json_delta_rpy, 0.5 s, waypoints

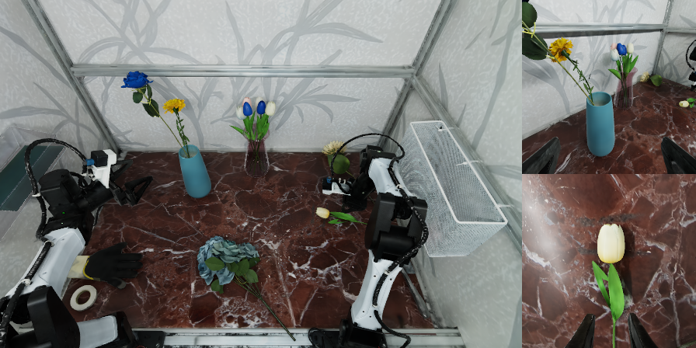R 403 -354 86, 4 21 -98, 96 -27 -2, 28. L 378 282 299, 76 -64 -10, -65 -76 2, 95. Camera -115 -63 885, 64 0 -77, 0 -100 0

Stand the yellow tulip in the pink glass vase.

{"right": {"position": {"x": 2.5, "y": 16.5, "z": -71.7}, "rotation": {"roll": -0.1, "pitch": -0.6, "yaw": 0.8}}, "left": {"position": {"x": 0.0, "y": 0.3, "z": -0.1}, "rotation": {"roll": 0.0, "pitch": 0.0, "yaw": 0.1}}}
